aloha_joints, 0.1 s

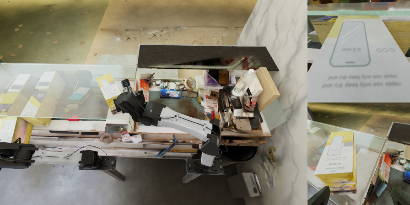R joints 72 102 106 -37 39 25, 249 123 335, 80 43 -43, 45 -89 -4, 91. L joints 98 144 113 -54 76 86, 90 814 83, 96 16 -23, 16 -99 -2, 80. Camera -178 -28 940, 54 2 -84, 3 -100 -1
[1.716, 2.511, 1.970, -0.941, 1.334, 1.501, 0.86, 1.261, 1.787, 1.851, -0.648, 0.675, 0.441, 0.98]

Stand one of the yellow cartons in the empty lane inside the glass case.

[1.679, 2.528, 1.983, -0.994, 1.433, 1.507, 0.42, 1.225, 1.671, 1.767, -0.697, 0.648, 0.449, 1.00]
